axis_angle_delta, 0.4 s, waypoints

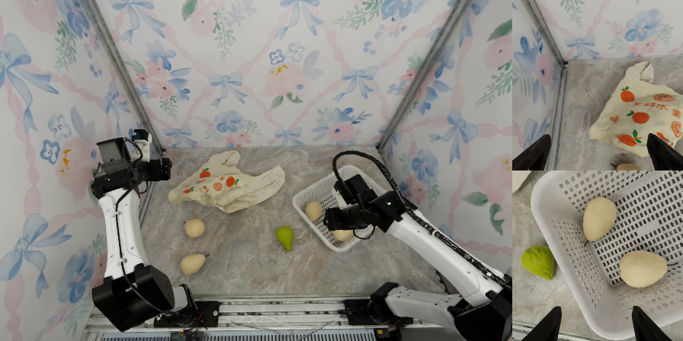R 235 -181 176, 35 15 -93, 11 -99 -11, 64. L 378 408 309, 80 -1 -60, -3 -100 -2, 91. Camera -114 80 865, 64 0 -77, -1 -100 -1

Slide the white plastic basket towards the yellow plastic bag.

right position: 0.0 -9.3 -0.8; rotation: 0.10 0.16 -0.98 31.9; gripper: 5.7
left position: 0.0 0.0 0.0; rotation: -0.49 0.38 -0.78 0.1
